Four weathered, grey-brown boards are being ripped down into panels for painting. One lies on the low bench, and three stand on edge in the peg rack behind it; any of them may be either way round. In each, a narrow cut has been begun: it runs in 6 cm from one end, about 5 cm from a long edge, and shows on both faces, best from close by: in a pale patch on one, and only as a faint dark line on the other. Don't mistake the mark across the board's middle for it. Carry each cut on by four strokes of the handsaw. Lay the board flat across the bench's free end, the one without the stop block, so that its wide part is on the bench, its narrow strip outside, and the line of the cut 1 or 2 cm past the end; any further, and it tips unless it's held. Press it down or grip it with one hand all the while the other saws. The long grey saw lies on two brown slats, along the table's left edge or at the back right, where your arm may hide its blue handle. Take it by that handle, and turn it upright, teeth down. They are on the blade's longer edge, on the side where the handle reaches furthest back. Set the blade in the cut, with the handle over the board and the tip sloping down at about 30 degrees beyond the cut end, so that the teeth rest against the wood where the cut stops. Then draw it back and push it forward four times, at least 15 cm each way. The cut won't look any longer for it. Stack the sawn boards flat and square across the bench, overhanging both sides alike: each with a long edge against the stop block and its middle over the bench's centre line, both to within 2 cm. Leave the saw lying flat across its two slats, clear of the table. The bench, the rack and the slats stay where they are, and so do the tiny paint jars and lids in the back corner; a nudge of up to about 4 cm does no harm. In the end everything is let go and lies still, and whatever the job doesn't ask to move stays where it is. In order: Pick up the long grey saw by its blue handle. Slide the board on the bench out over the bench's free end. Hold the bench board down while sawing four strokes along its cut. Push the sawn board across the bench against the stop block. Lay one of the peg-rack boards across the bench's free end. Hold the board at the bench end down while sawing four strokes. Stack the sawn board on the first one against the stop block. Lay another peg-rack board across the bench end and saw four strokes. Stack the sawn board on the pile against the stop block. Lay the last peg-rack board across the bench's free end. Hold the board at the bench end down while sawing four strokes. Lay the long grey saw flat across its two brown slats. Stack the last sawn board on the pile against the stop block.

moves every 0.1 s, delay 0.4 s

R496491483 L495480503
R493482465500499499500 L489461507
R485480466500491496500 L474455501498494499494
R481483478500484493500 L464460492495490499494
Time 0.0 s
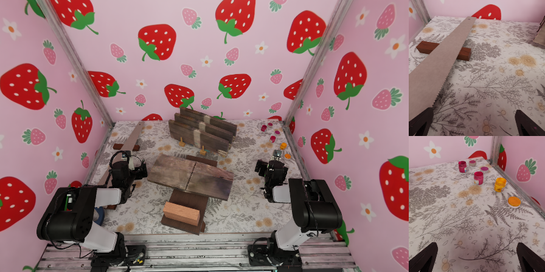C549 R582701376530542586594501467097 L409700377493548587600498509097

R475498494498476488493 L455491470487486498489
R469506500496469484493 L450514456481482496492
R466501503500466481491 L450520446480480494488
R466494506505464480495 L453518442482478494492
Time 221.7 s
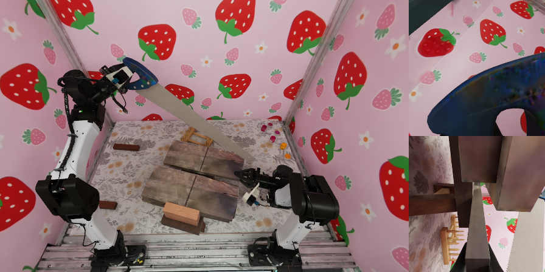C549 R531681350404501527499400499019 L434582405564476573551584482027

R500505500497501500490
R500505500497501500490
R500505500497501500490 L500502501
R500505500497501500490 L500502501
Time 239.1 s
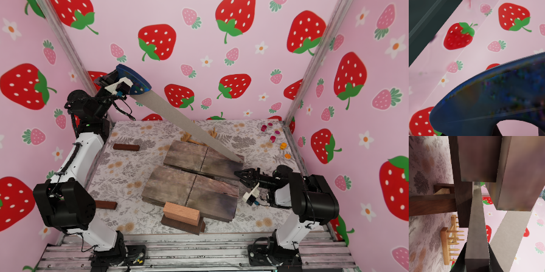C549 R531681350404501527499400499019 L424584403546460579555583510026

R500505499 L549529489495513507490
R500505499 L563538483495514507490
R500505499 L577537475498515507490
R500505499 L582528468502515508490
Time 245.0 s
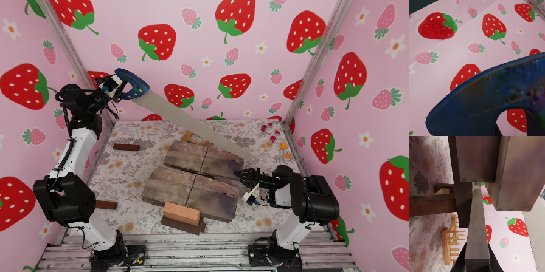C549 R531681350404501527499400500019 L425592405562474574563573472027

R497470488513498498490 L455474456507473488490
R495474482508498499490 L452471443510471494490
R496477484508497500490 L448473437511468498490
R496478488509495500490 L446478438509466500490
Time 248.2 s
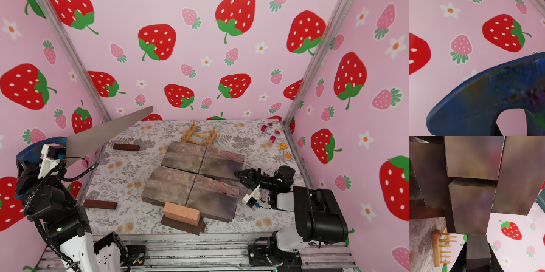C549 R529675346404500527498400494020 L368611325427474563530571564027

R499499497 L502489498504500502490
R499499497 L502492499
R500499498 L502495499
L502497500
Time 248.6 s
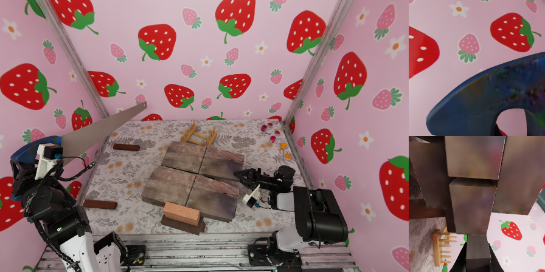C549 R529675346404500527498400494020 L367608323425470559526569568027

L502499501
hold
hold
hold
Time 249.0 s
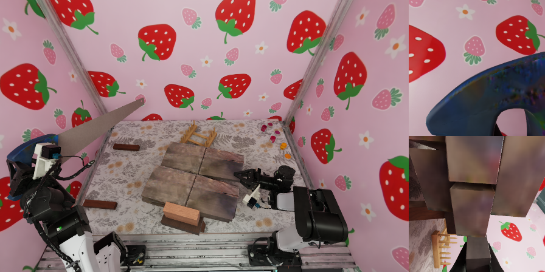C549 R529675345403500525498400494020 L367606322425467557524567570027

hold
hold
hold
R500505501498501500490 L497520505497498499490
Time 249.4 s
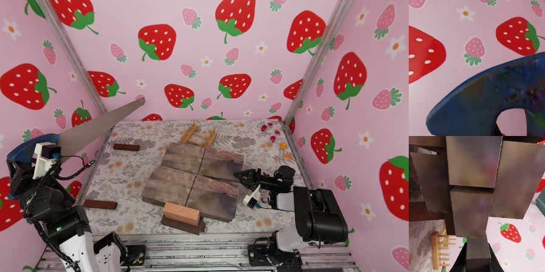C549 R529675345403500525498400493020 L367606323425467557524567570027

R501509501497501501490 L495539510494496498490
R501513501496501501490 L492558515491493497490
R501516501494501501490 L489570517489491496490
R501515499493501501490 L488570515487489495490
R501515498493501501490 L488566512486489495490
R501517497493501501490 L490566509481489493490
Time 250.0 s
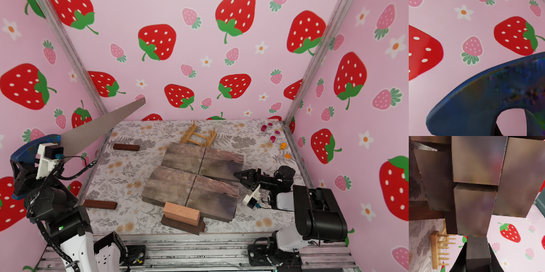C549 R529676345403500525498400493020 L367610324425468558525567570027

R501519497492501501490 L492569506476490492490
R501519497490502501490 L493566498478488486490
R501518497489502501490 L492574491474487481490
R501516497489502501490 L492582484471484475490
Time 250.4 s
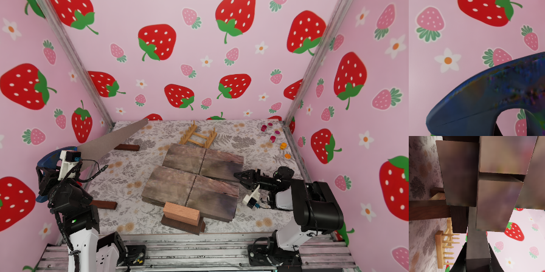C549 R530678346403500525499400494020 L364633332419484556526576559027

R500516497489502501490 L493585478468484472490
R501516497489502501490 L496588475466486470490
R501516497489502501490 L498593471464487468490
R500516497489502501490 L503598466463489466490
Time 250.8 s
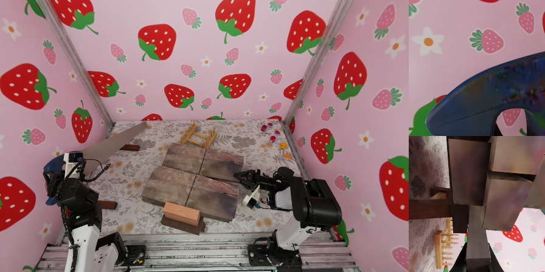C549 R530679346403500524498400493020 L363642332413495549530573561027

R500515497489502501490 L508601461463490465490
R500513498490502501490 L514602456464492463490
R500510499492502501490 L520600453466493462490
R500507500495502501540 L527599452468494461490
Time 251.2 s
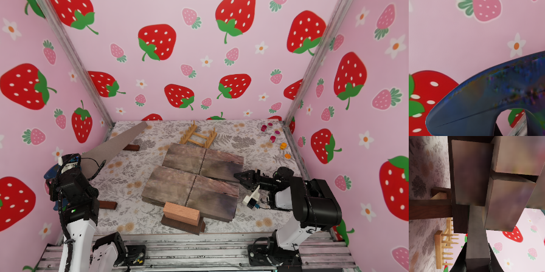C549 R530679346403500524498400493020 L360652329409520538541565564027

R500505500496501501540 L533598450469495460490
R500506500494501501540 L537597451471497459490
R499507498489500502512 L539597451473499458490
R499508497488500502507 L542596453476500459490
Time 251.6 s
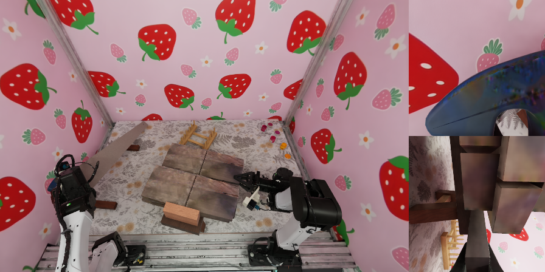C549 R530681345403501525499400497023 L358667324415545526549553569027

R499506497489499502500 L545593455478502459490
R499504498492499502500 L548587457480504461490
R499501498495499501500 L549581459482505463490
L549573462486506466490
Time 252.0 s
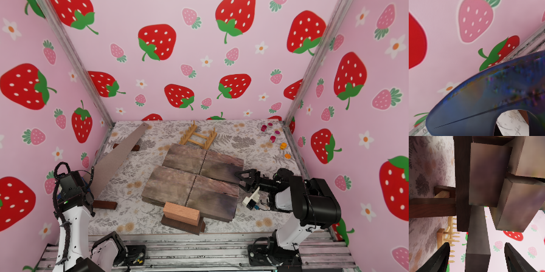C549 R530681346404501526497400493067 L360684319429568519555537574027

L548566466489506469490
R499498499 L546561469491507471490
R499498500 L547559471493507472490
R503497511 L544548472491509476490
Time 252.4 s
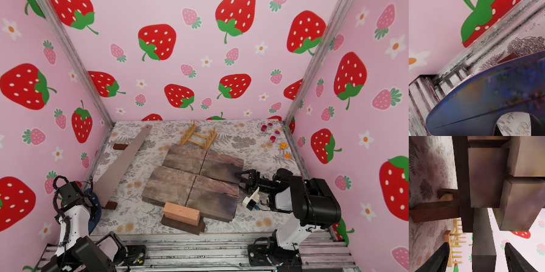C549 R530683346404501527499400502068 L365704314450586514560522577027

R506497522502501500500 L541537473489510481490
R509496532502501500494 L543535472487508481490
R510499536500501500494 L545535470487506480490
R511499536500501500493 L545533470488505480490
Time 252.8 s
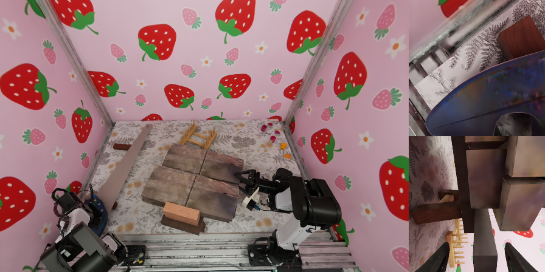C549 R530683345404502527499400503068 L368716312464592518560508579027

R511501535 L545532470488505480490
R511503534498501501495 L546531470488505480514
R510504533 L546530470488505480513
R507503522 L548520468487505480512
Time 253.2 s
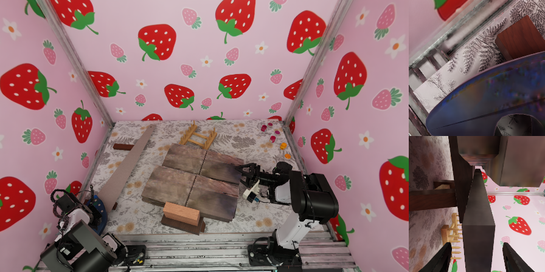C549 R532681355404501528499400501062 L368716312464591519563509577027

R504501512 L551509466486505479500
R502502504 L552498465486505480500
R502503503 L546487467486504482500
R502503503 L543484469487504483500
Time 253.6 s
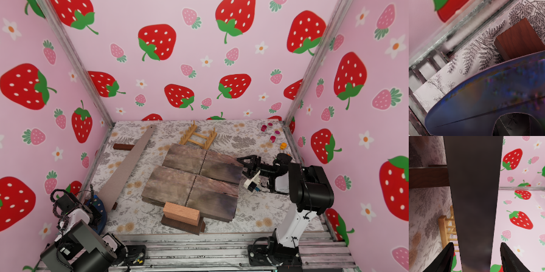C549 R535681365404501529499400501057 L368716313464591520563508577039

R502503503 L543486468485504483500
R501503502 L517470488499495495500
R501502501 L489452509512487507500
L488465507511488506500
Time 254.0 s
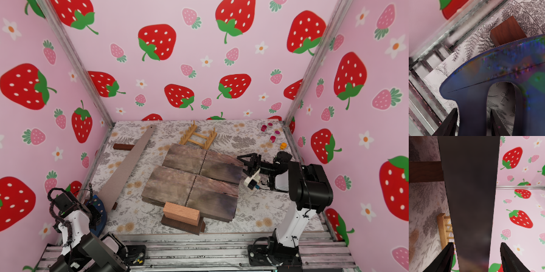C549 R536681367404501529499400501057 L371708311466592520564507577039

L499491498503493500500
L512518487493498493500
L518527483489500490500
L518527483489501490500
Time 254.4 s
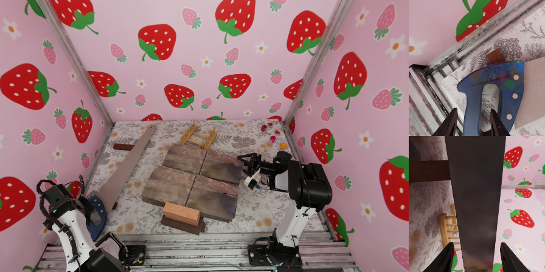C549 R536682367404501529500400502057 L368690315456585529558502582039

L518527483489502490500
L518527483489502490500
L516523484490502491500
L513515488492502494500
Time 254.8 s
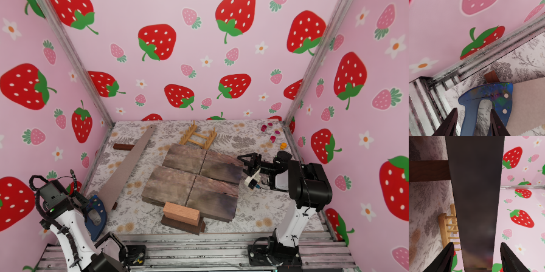C549 R536682367404501529500400502057 L365684317450580533553498585039

L508508492495502496500
L505504495497501498500
L502502498
hold
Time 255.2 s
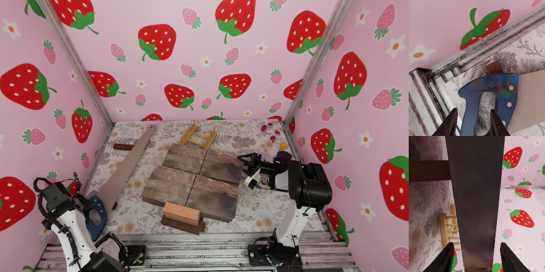C549 R536682367404501529500400502057 L367689315455585528553500585039

hold
hold
hold
R498500498 L502507498501503501500
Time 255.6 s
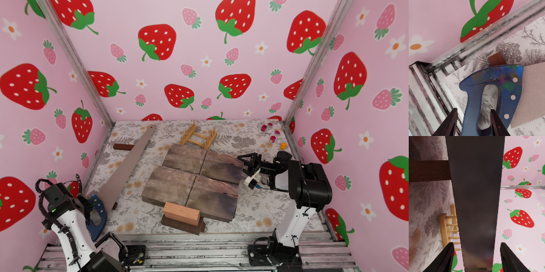C549 R536682367404501529500400502057 L369691313458587526554502584039

R496500495501501499500 L504515496502507502500
R496500495 L506521495502510503500
R496500495 L505520498504512504500
R498499497 L501509504505510504500
R498498497 L498500508505508504500
R498498497 L493502512505505504500
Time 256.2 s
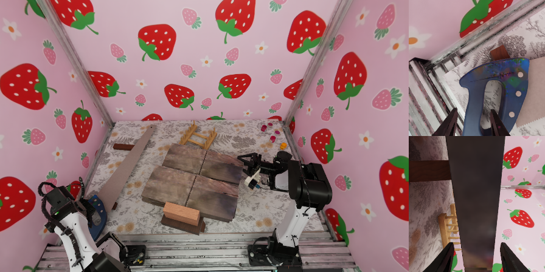C549 R536682367404501529500400502057 L371696310458588525556503583039

R498498497 L491512512505503503500
R498497498 L491521511504502502500
R498497499 L490522511504502502500
R498498499 L487518513505501503500
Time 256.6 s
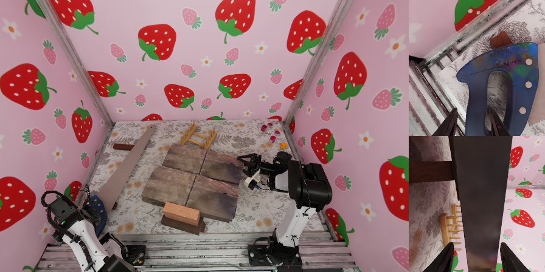C549 R536682367404501529500400503057 L372700309458586528562504578039

R498500499 L485515514506501504500
L485515515506501505500
L485516514506501505500
L487508513506501505500
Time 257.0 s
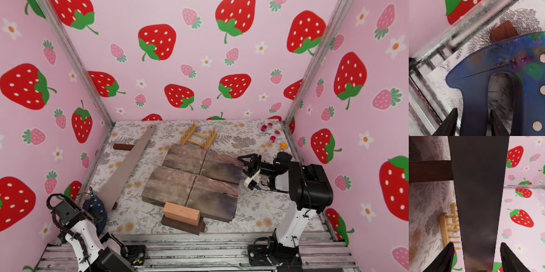C549 R536682367405501530499400501057 L372709309460588528563504577039

L492502510505501503500
L499498504503501501500
L503497501
L503497500
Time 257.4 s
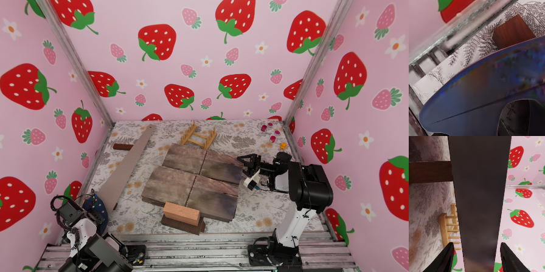C549 R536682366405502530499400502057 L369716312458586529563504577039

L503498501
L502499501
L502499502
R500500500500500501460 L501499502502501499461
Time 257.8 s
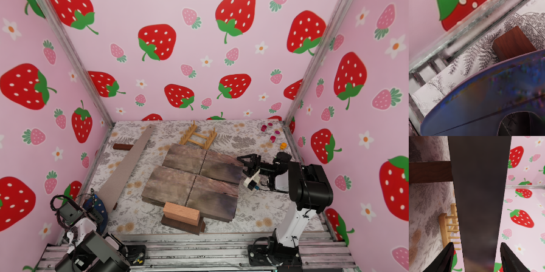C549 R536682366405502530499400502057 L368716313456585531563504577039

R500500500500500501460 L501499502502501499461
R500500500499500500462 L501498502502501499474
R500501500499500500482 L501498503502501499474
R500501500499500500482 L501498503502501499474
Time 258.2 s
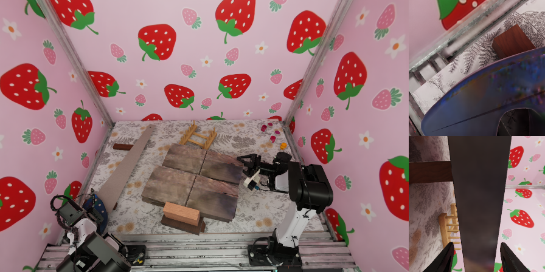C549 R536682366405501530499400501048 L368716312457585531563504577033

R500501500499500500482 L500498504
R500485500501499500490 L498498504502500500490
R500469499503498500490 L496498504502499500490
R499453499505497500490 L494497504502498500490
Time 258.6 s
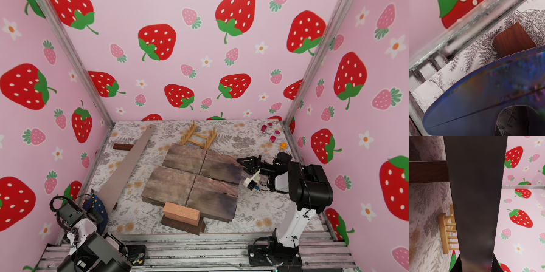C549 R536681366405501530499400501019 L368716312457585530563504577027

R499439498508496500490 L491497505502497500490
R499426498513495499490 L489497505501496501490
R500419497516494499490 L486495505502495502490
R500414494518493499490 L486495505502495503490
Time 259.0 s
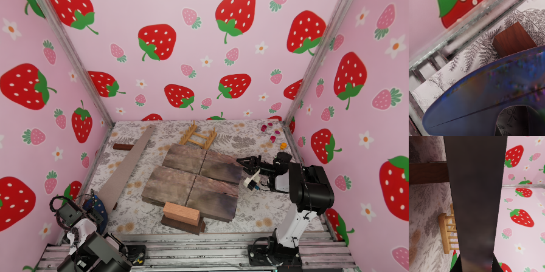C549 R535681366405502531499400504019 L368716312458585531563504577027

R498413489518491499490 L487494504502495503490
R493429476515491499490 L487494504502495504490
R489444464514491500490 L487494504502495504490
R484456454513492500490 L487494504503495504490
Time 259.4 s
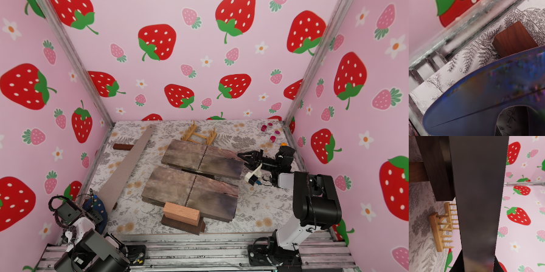C549 R536669367405502532499400503020 L368716312460586530563502577027

R482466450512492500490 L487494504503495504490
R483467452513493500490 L487494504503495504490
R485465455514495500490 L487494504503495504490
R487467459513498501490 L487494504503495504490
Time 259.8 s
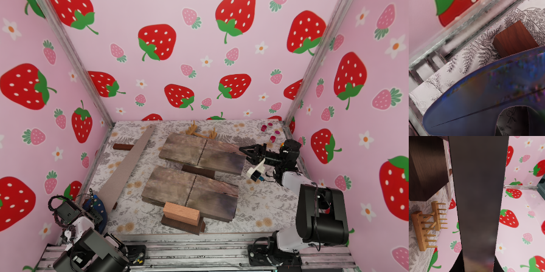C549 R535658363405501532498400498020 L368716312460587530563502577027

R488471462511499501490 L487494504503495504490
R489484467505501501490 L487494504503495504490
R491496473500502501490 L488494504502495504490
R495493484 L489494503502495504490
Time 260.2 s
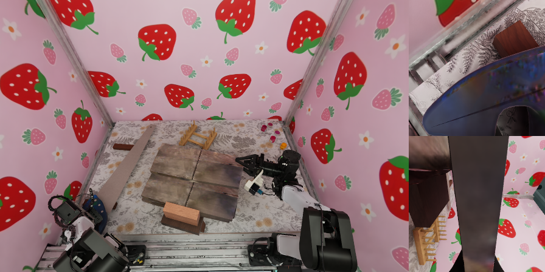C549 R529657349404501527498400496020 L368716312460587530563502577027

R499486495504502501490 L492496501501496503490
R501475501509501502490 L494496501501497503490
R501475502509501502490 L495496502501498503490
R501476501509501502490 L495496502
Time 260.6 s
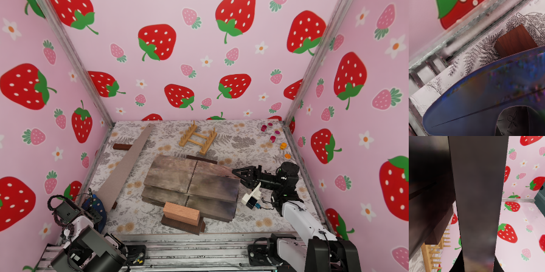C549 R525660338404502527498400500020 L367716313459586530562502578027

R501475502510500501490 L496496502
R502476501510500501490 L497497502
R501476501511500501490 L499498502
R501476500512499501490 L499498502
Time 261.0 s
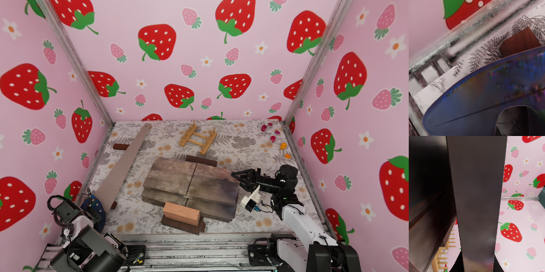C549 R524662337404503528498400503020 L366716312458586529560503580027

R500477498512498500490 L500499502
R500480498512498500490
R499483497511497500490
R499490498508497500490
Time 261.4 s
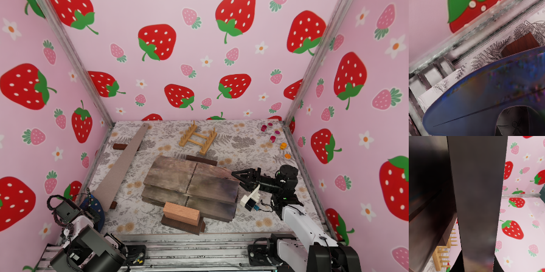C549 R525661338405502530499400506020 L365715313456585528559503581027

R500496499504499500490
hold
R502503506498503500490
R502505509496505500490
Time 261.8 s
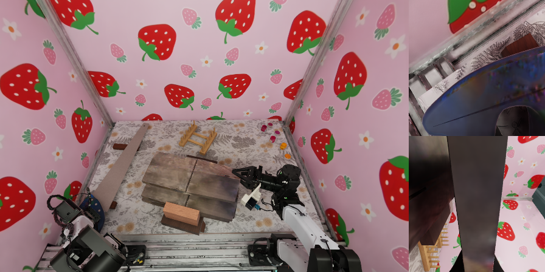C549 R524656337404499528500400497020 L365715313456585528559504581027

R503505510496506500490
R502505509496505500490
R502505508496505500490
R501504505497503500490
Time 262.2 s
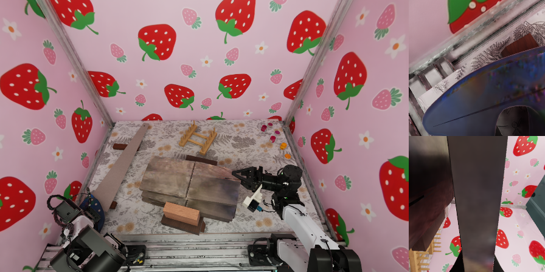C549 R524654335403498523500400491020 L365715313456585528559504581027

R501503502
hold
R499499496502497499490
R498498494503496499490
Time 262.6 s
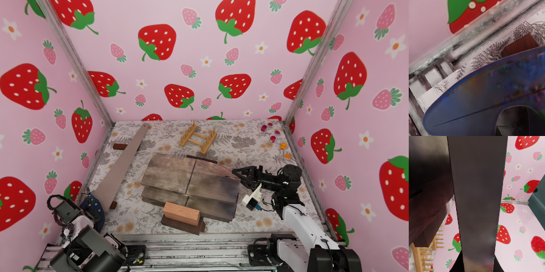C549 R524655337404499528500400495020 L365715313456585528559504581027

R498497494503496500490
R498496494503496500490
R498496494503497500490
R498496495502497500490
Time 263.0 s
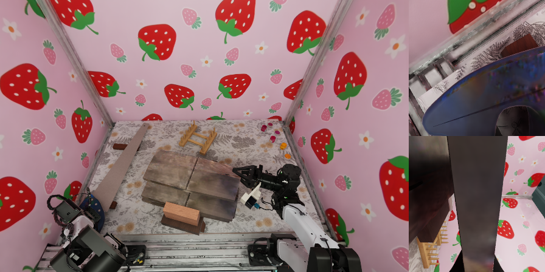C549 R525657339405500531499400498020 L365715313456585528559504581027

R499497497
R500497499
R500498501
R500499502
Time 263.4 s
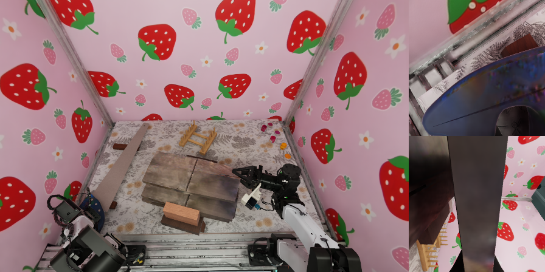C549 R525656338404500529499400497020 L365715313456585528559504581027

R500500502
R501501502
R501501503
R501501502
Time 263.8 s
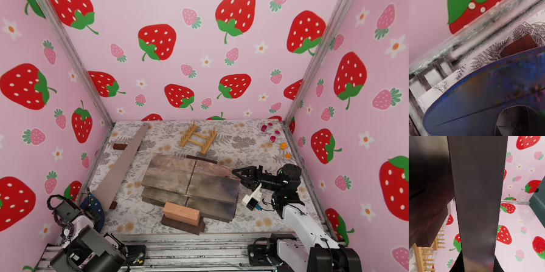C549 R524656337404499526499400494020 L365715313456585529559503581027

hold
hold
hold
hold
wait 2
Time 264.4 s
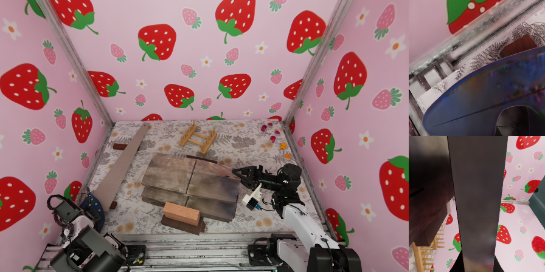C549 R524655337404499527499400494020 L365715313456585529559503581027

hold
hold
hold
hold
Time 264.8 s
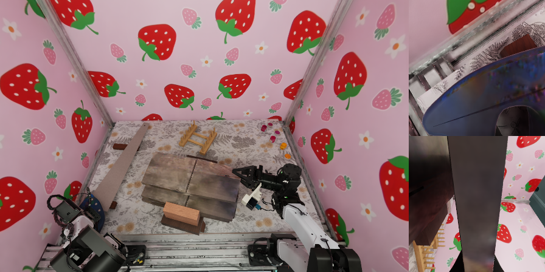C549 R525655337404499528499400495020 L365715313456585529559503581027

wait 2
R500505501 L500500500500500500514
R501509501499500500490 L500500500500500500513
R501513502498499500490 L500500499500500500512
R502518503 L503504494496500498500
R502521503497499500490 L503506492495499498500
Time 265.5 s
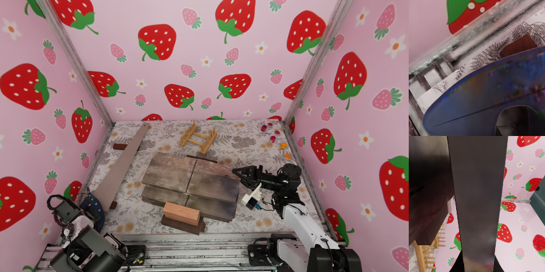C549 R525656337404499528499400495020 L365715313456585529559503581027

R502522502497499500490 L503506491495499498500
R502524499497498500490 L503506492495499498500
R502525498497497500490 L503506492495500498500
R502526497497497500490 L506493492496500498500
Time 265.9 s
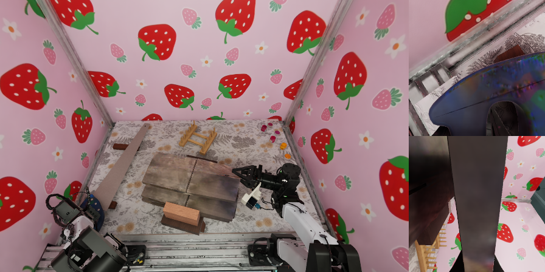C549 R525657339404500528499400496020 L364713315455583533560500580039

R501525496497497500490 L509481491497500498500
R501525494498496500490 L511469491
R501525493498496500490 L512466491
R501524492497496499490 L515469489496500497500
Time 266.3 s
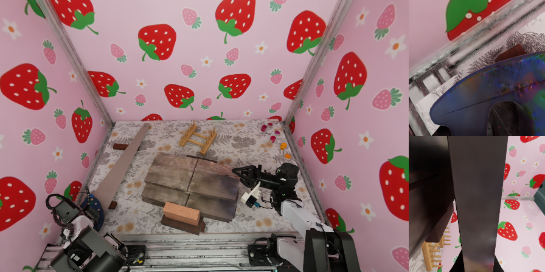C549 R526661341404500528499400499020 L364714315455584532559501580039

R500523490497497499490 L518472487495500495500
R500521490497497499490 L520469487496500495500
R500521490497497499490 L519465487497499495500
R500521490497497499490 L516478489497499495500
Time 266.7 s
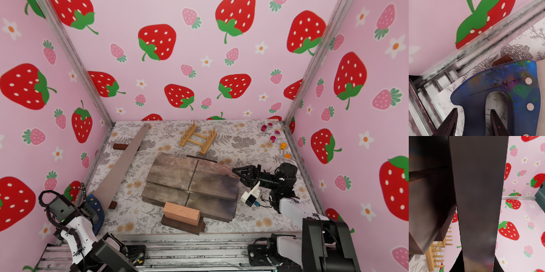C549 R526663343404500528500400499020 L365702314453582533559502580039

R500521490497497499490 L513493491497499495500
R500520490497497500490 L511507492496499495500
R500515492497497500490 L508507494498499497500
R499508495498498500540 L504505497
